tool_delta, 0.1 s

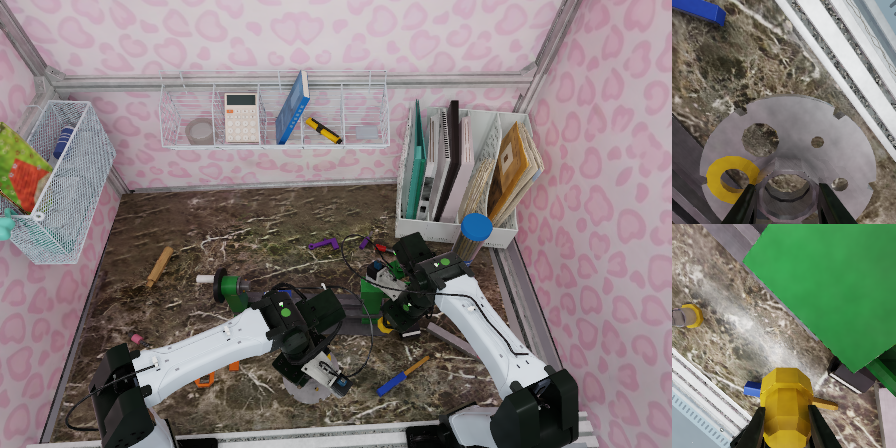R 121 824 320, -30 96 1, 73 22 65, 28. L -53 843 219, 16 98 -12, -61 1 -79, 39. Camera 979, 0 82 57, 100 0 0

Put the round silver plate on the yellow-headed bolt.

R500500500500500500472 L498502506500500500461
